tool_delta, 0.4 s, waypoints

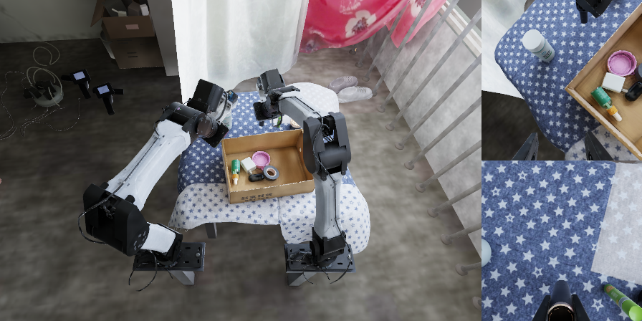R 104 815 704, -15 87 48, 96 2 27, 19. L -61 668 515, 16 82 55, 77 24 -59, 43. Camera 901, 2 85 52, 100 -2 0

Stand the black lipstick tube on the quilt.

R507501504498504500481 L500500500500500500501
